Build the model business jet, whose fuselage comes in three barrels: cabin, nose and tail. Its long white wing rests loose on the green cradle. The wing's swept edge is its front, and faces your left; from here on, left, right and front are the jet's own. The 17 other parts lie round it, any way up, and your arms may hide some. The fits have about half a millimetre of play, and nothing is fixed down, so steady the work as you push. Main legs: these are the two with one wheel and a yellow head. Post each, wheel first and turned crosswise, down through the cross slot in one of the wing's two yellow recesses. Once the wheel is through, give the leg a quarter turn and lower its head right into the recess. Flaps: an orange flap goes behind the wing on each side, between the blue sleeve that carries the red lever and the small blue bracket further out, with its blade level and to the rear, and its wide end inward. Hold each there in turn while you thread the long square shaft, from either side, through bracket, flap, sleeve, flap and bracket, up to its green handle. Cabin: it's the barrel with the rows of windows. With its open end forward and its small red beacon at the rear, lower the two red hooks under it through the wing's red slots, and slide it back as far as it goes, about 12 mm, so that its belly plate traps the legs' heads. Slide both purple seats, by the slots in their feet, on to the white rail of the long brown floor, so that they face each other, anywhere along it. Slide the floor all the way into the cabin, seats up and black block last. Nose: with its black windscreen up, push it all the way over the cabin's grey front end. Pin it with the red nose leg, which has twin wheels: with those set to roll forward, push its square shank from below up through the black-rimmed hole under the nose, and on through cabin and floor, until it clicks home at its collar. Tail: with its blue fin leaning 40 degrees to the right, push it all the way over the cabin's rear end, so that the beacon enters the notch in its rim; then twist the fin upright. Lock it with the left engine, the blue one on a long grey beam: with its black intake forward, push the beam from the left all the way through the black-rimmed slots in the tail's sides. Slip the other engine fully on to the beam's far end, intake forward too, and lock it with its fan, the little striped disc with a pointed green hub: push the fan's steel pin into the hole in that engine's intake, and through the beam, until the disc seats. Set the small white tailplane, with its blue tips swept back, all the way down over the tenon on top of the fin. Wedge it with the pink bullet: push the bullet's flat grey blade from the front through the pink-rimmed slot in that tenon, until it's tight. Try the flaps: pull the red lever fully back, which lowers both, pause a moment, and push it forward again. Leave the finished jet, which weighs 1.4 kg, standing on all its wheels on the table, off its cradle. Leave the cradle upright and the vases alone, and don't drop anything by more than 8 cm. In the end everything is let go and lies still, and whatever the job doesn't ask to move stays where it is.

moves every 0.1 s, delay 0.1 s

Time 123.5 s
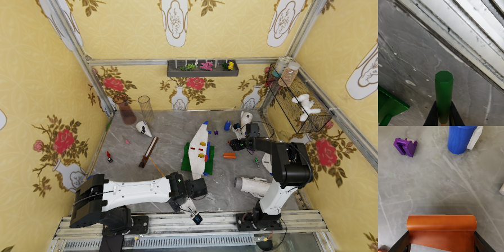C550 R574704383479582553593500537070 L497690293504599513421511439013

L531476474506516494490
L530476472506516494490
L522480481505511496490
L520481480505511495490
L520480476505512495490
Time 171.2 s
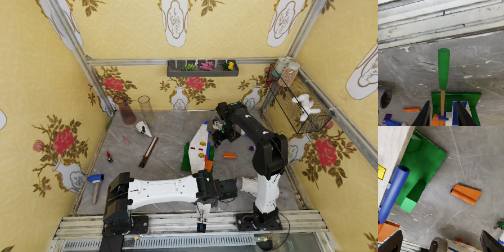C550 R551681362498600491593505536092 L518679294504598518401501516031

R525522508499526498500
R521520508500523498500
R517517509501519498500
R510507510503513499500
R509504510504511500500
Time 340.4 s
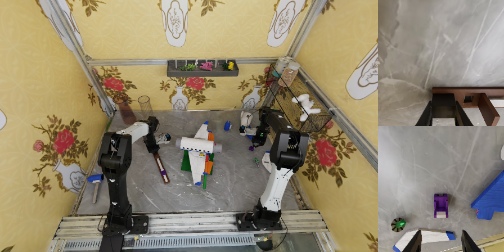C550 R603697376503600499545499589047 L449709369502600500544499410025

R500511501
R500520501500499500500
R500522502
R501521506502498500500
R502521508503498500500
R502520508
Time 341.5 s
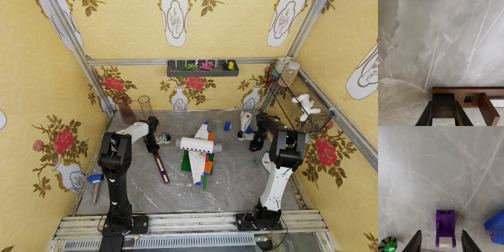C550 R602708375502600499543500590047 L449709369502600500544499410025

R502513505
R502510504
R502506505
R502504504
R502504504
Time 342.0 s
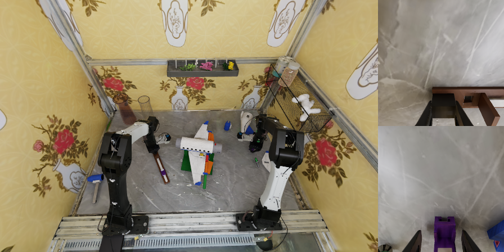C550 R602710375502600499543500590047 L449709369502600500544499410025

R502504504501500499461
R501504503500500499461
R501502502500500499479
R501502502500500499488
R501502502500500499488
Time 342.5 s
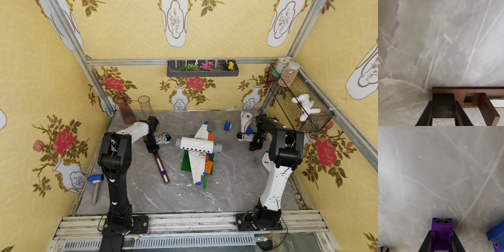C550 R603711375502600499543500590022 L449709369502600500544499410025

R501502502500500499488
R501502502
R501502502
R501502502
R502502501
R502502501
R501501501
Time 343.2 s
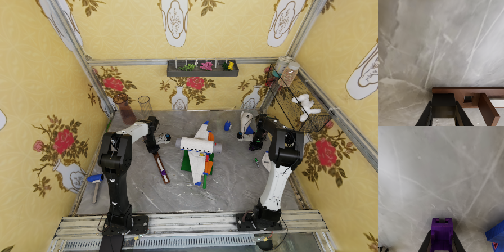C550 R603711376502600499543500590022 L449709369502600500544499410025

R501502501
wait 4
R500495500
R500489500
R500483500
R500477499
R492472502501500501490
R483469504502500501490
R476468506503500501490
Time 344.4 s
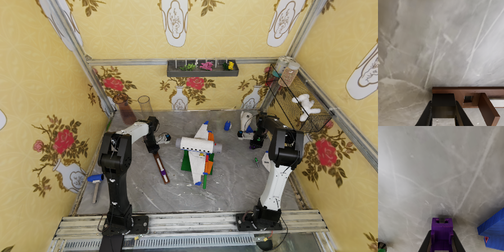C550 R603708378504600500543498590022 L449709369502600500544499410025

R471467507504500502490
R466464510506500502490
R463461512507501503490
R458459514509502504490
R467462510508502504490
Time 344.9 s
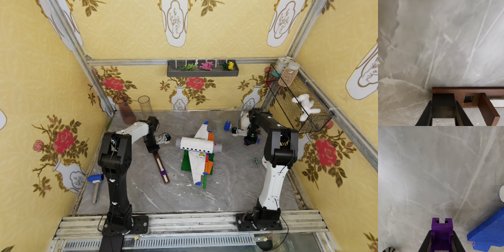C550 R591703383504600505541494591022 L449709369502600500544499410025

R465462507508502504490
R464458507508502505490
R457454510510502505490
R464456508509501505490
R463456505509502506490
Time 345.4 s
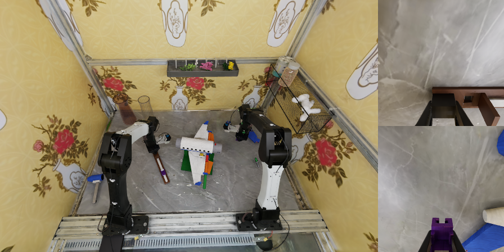C550 R578699388502599510540490591022 L449709369502600500544499410025

R463454503509502507490
R458450504510502507490
R464453503510501507490
R468454500509501507490
R475456498508502507490
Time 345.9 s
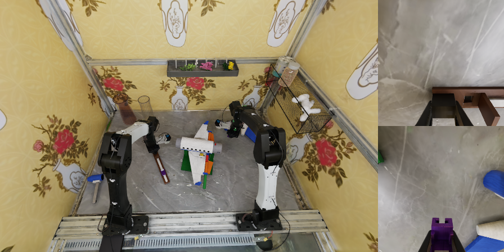C550 R566694389499599515540487591022 L449709369502600500544499410025

R475456499508502507490
R473455499508501507490
R470455498509500507490
R469455497509500507490
R471454496508500507490
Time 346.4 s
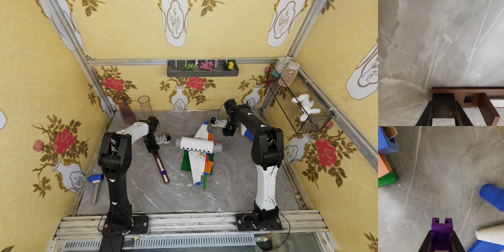C550 R558691390496598517541486590022 L449709369502600500544499410025

R471453497509501508490
R472453496509501508490
R472455495508501508490
R471454495508500508490
R471453495508500508490
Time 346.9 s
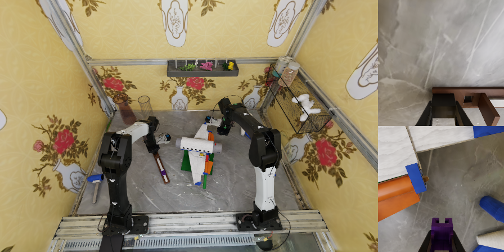C550 R549687390493598521542484589022 L449709369502600500544499410025

R468453492508500509490
R465453490508500510490
R462452488508500510490
R461448489508501511490
R462447487508501511490
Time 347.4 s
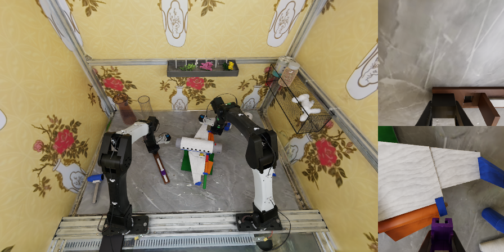C550 R537683388489597523541483590022 L449709369502600500544499410025

R463447486508501512490
R464449483507501512490
R466450483506501512490
R474452487506501511490
R480454488506501510490
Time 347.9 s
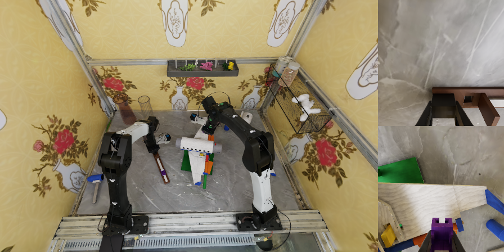C550 R525677385483595526542484589022 L449709369502600500544499410025

R483456487506501509490
R483456486506501509490
R482455486506500509490
R484455487506500509490
R489457490506500508490
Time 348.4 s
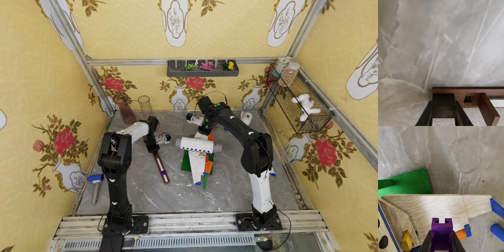C550 R520675382480595526544485589022 L449709369502600500544499410025

R491458490506500508490
R490458490506500508490
R488457489506500509490
R487456488506500509490
R489457489506499508490
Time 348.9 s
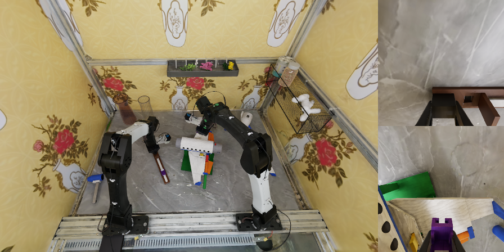C550 R518675381479594526544485588022 L449709369502600500544499410025

R492458491506499508490
R494459492506499508490
R496460492506500507490
R496461492506500507490
R496461492506500507490
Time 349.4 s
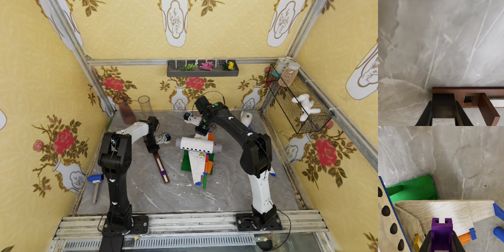C550 R517673381478594526545485588022 L449709369502600500544499410025

R496463493506499507490
R497472495504499505490
R498484497502500503490
R499498499
R500507499
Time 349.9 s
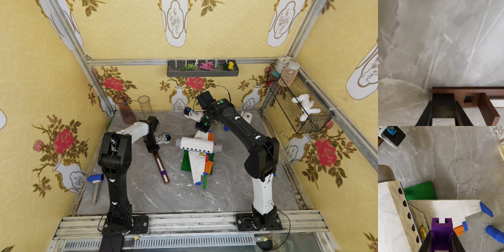C550 R515662379472590532545483587022 L449709369502600500544499410025

R501507500
R501507500
R500507501
R500507501
R500506501
R500506501
R500506501
R500506501
R496504498
R491501496499500501490
R487498493
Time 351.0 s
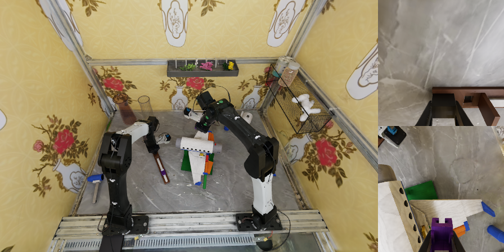C550 R515663379472591531545484588022 L449709369502600500544499410025

R485495492500500503490
R485493492500500503490
R485492492500501504490
R485490492500501504490
R484489492500501504490
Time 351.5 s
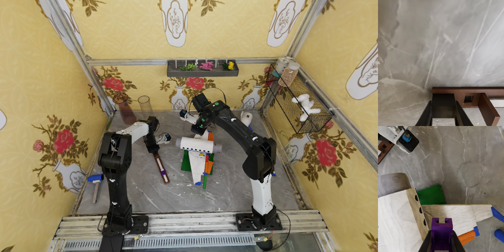C550 R509663375470591529545487588022 L449709369502600500544499410025

R484487492501501505490
R484485492501501505490
R483486491500502505490
R481486489500502506490
R480487487499503506490
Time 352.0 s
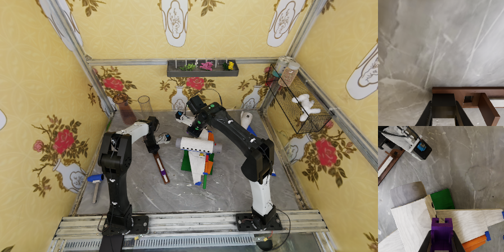C550 R503662370468591528547490588022 L449709369502600500544499410025

R480489486498503506490
R481489486498503506490
R481489486498503506490
R480490482497505506490
R478492478496506506490
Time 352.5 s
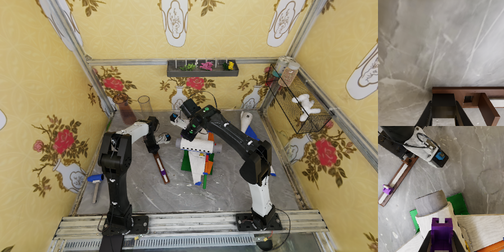C550 R496662364465591524549496587022 L449709369502600500544499410025

R476494475495506506490
R477495474494507506490
R479498474493508505490
R481501474492509505490
R482503473492509504490
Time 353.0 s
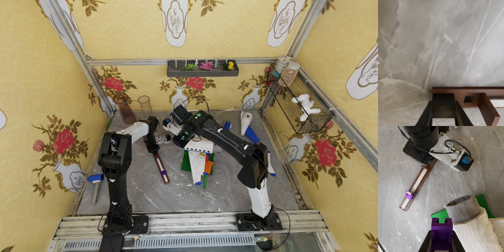C550 R486663352463591519555505583022 L449709369502600500544499410025

R482505472491509504490
R483506474492510503490
R483508475492510502490
R484511476492511501490
R485514477492511500490
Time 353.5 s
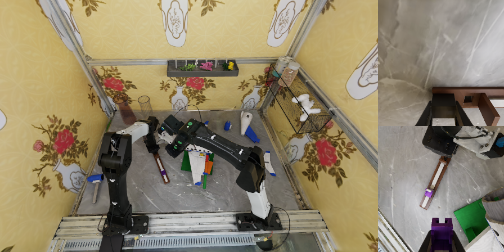C550 R480667340464593512563515576022 L449709369502600500544499410025

R487521479492511497490
R489526482492511495490
R491528483493511494490
R494528483493511493490
R496531481494512491490
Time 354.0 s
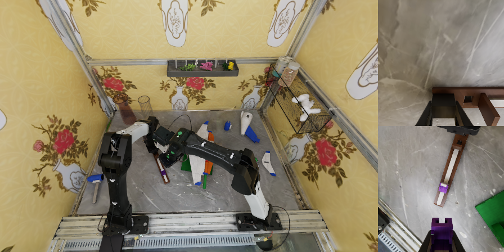C550 R475676331470595505572519567022 L449709369502600500544499410025

R498535480494512489490
R501540480494513486490
R505542480495513484490
R507542481497513483490
R507536484499512485490
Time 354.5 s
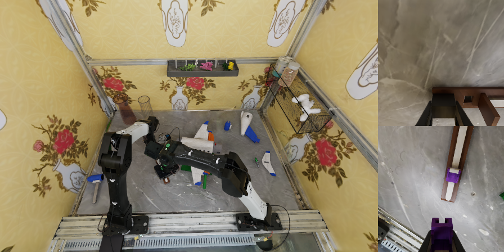C550 R473691321485599499582513556022 L449709369502600500544499410025

R507523491500509489490
R507519496501508492490
R507517501502506493490
R507519501502505493490
R506522500502503493490
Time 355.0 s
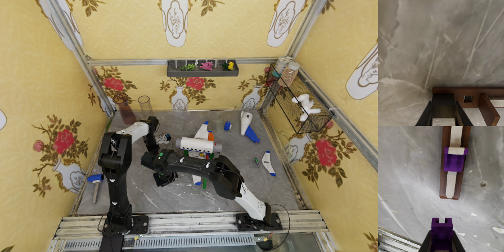C550 R473700317494600497587507548022 L449709369502600500544499410025

R506520500502502494490
R505513502503502496490
R504510504503501497490
R503509506503501498490
R503511507503500498490
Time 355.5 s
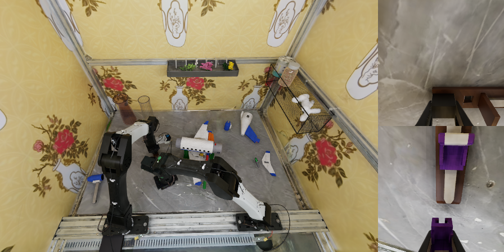C550 R474704316496600497588505547022 L449709369502600500544499410025

R505513507503500497490
R505514507503500497490
R505511507503500497490
R505507507503500497490
R505505507502500497490
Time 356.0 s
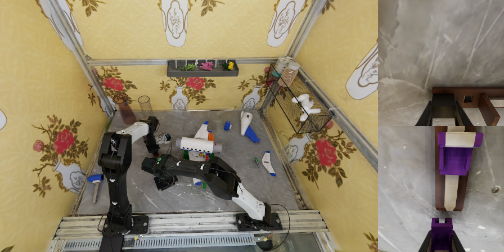C550 R473707316496600497588505547022 L449709369502600500544499410025

R505504507502500497490
R505504506502500497490
R505502506503500497490
R504501505502500498490
R503500504
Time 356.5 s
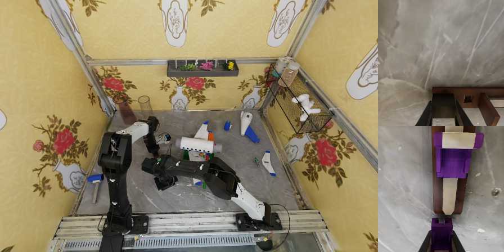C550 R474709316498600499588503547022 L449709369502600500544499410025

R503500503
R502499501
R502499501
hold
hold
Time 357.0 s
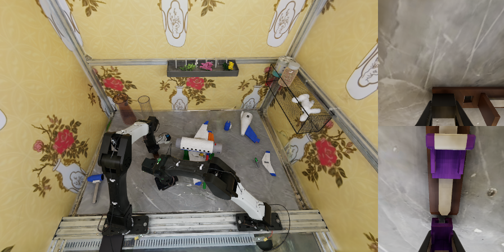C550 R475709317499600499588501547022 L449709369502600500544499410025

hold
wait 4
R497499502500500500508
R496499505
R495499507
R497500508
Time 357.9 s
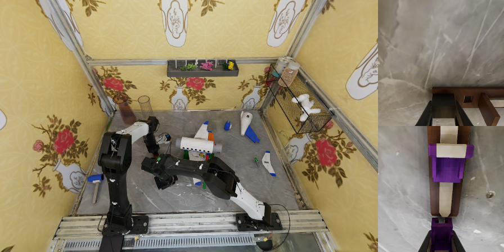C550 R474708318499600499588502547022 L449709369502600500544499410025

R499501505
R498500505
R497500504
R497499504
R496500503
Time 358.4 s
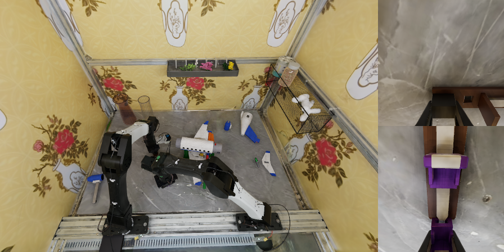C550 R474708319500600499588500547022 L449709369502600500544499410025

R496500502
R496500502
R496500502
R496500502
R496500502
R497500502
R498500501
R498500501
R498500501
R498500501
R498500501
R498500501
R498500501
R498500501
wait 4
R499501501 L502500499
R499502501
R499503501
R499504501
R499505501
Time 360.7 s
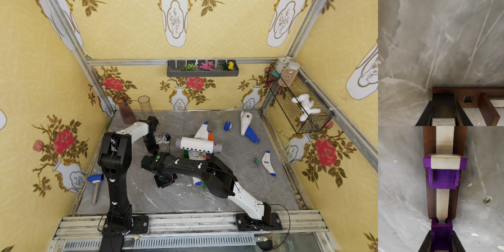C550 R474709319500600499588501547022 L448709370502600501544500410025

R499505501 L501500498
R499505501 L502500498
R499505501 L502500499
R499505501 L501500498
R499504502 L502500499
R498504503 L502500499
R498504503 L501500498
R498502504 L502500498
R500500503 L502500498
R499500504 L502500498
R499500504
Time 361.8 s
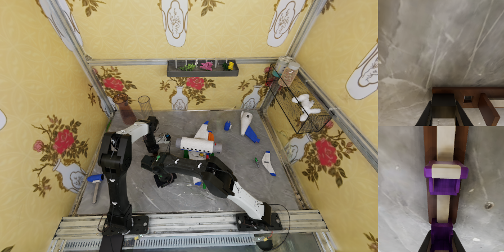C550 R473709320499600499589501546022 L448709370502600501544500410025

R499499503
hold
hold
hold
hold
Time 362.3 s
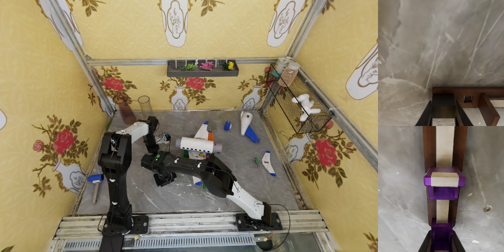C550 R472709321499600499589501546022 L448709370502600501544500410025

hold
R501500498
R502500498
R502500498
R502500497
R502500497
R502500498
R500500502
R498500505
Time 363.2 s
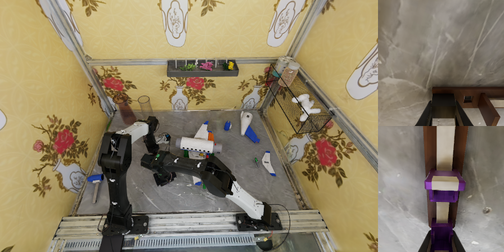C550 R472709322499600500588501547022 L448709370502600501544500410025

R497500507
R498500505
R498500504
R498500505
R498500505
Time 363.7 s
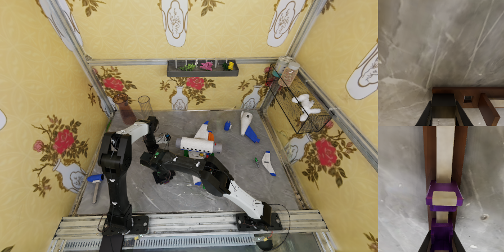C550 R471709325500600500588500547022 L448709370502600501544500410025

R498500505
R498500504
R499500502
hold
hold
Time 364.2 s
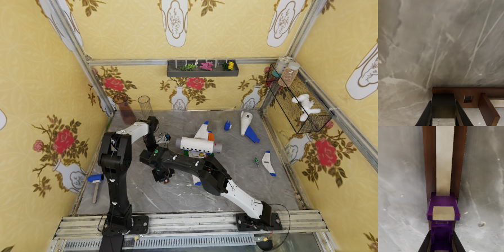C550 R470709327499600500588500547022 L448709370502600501544500410025

R500500498
R501500498
R501500498
R501500498
R501500498
R501500498
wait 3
R500500500500500500518
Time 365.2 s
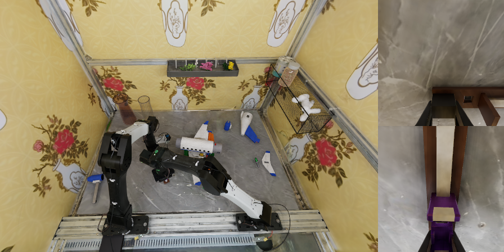C550 R470709327500600500588500547022 L448709370502600501544500410025

R499500501501500500518
R500500501501500500511
R502499501
R503486501
R504474500501500500500
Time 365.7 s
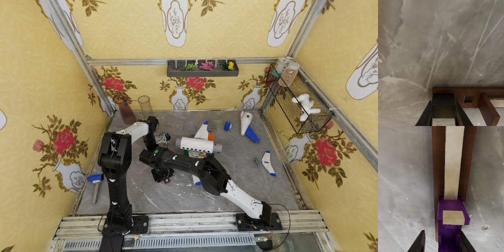C550 R468709327497600500588502547039 L448709370502600501546500411025

R507460500502500501500 L500488499
R511453499502501501500 L499475499
R522437500504502502500 L486460504500499500490
R531420501506502503500 L473445510502496500490
R528428502506502503500 L476450515504497499490
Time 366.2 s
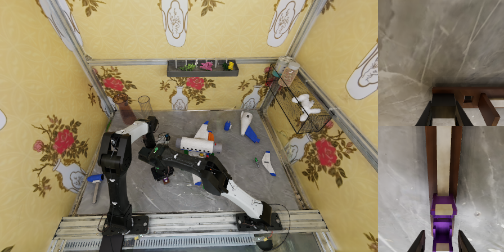C550 R470698327496600501588503547039 L446705369501600496548496412025

R532437503506503501500 L478457512505494499490
R534453503505503498500 L484463506504493500490
R539459502504503496500 L486462507504490500490
R534465501504502496500 L490463510506492500490
R537460502506503498500 L489464512507489500490
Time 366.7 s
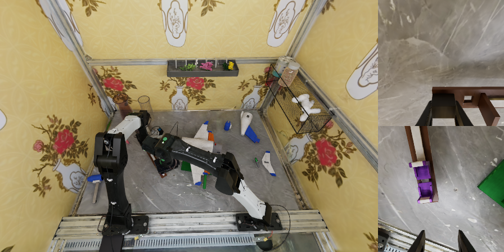C550 R478681328492600505589505545039 L439697371502600496559496419025

R540458502507503499500 L488467509506488500490
R546456502507503499500 L487466510506486500490
R537461504507503499500 L490468510506489500490
R539463504507503499500 L490469510506488500490
R542467502507503498500 L490471509506487500490
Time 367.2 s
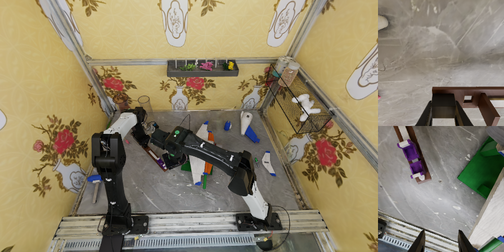C550 R487669329490599510590505542039 L435694372502600496571496430025

R549466501507503498500 L489471510506485500490
R541468502507503499500 L491473509506489500490
R541467503508503500500 L491472510506489501490
R543470502508503499500 L491473510505488501490
R550471502508503498500 L489471510506485501490
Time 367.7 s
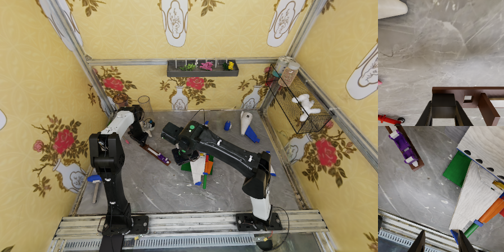C550 R499660330490598515592503540039 L433690373502600496582496443025

R542474502507503499500 L489474509506488501490
R543473502508503499500 L490475507505490501490
R545475501508503499500 L491475508506493501490
R552475501508503499500 L492475509506493501490
R543478501508503499500 L493477509506495501490
